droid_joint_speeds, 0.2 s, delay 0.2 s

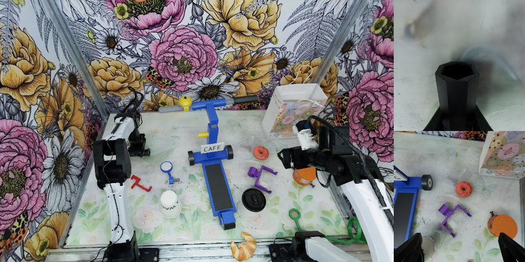R joints 0 59 69 -59 -6 -7, 275 -282 263, 66 12 -74, 18 -98 -1, 94. L joints 4 134 112 -68 2 -86, 454 333 22, 0 -3 -100, 100 0 0, 32. Camera -109 72 860, 64 -2 -77, -3 -100 0

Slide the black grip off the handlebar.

[0.00, 0.00, 0.00, 0.00, 0.00, 0.00, 0.00, 0.00, 0.00, 0.00, 0.00, 0.00, 0.00, 0.80]
